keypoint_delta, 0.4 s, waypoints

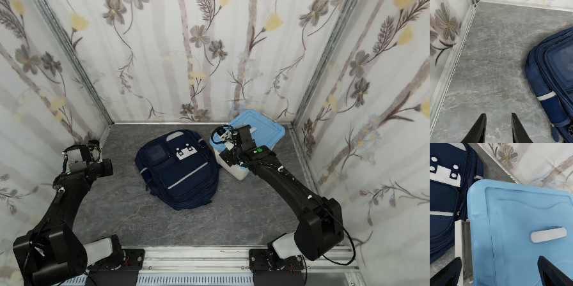R 80 652 511, -16 68 72, 73 -41 55, 86. L -465 718 461, -13 72 68, 98 -1 19, 30. Camera 880, 1 77 63, 100 -1 0

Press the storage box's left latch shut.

R498495494485505475472503504 L500500500496500499504500501
